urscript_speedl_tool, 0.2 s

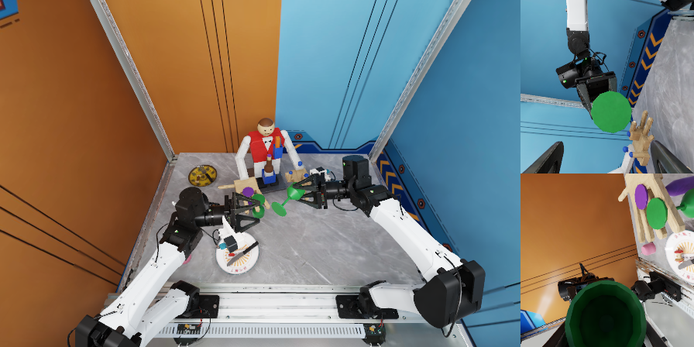R 117 569 398, -96 27 12, 23 94 -26, 52. L -17 557 318, 99 5 11, -3 98 -17, 76. Camera 885, -1 77 64, 100 1 0

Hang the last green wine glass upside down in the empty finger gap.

speedl(in_tool([0.003, -0.020, 0.020, 0.02, -0.10, 0.11]), a=5) # right
rq_move(226) # right
speedl(in_tool([0.001, 0.001, 0.001, 0.00, 0.00, 0.01]), a=5) # left
rq_move(48) # left
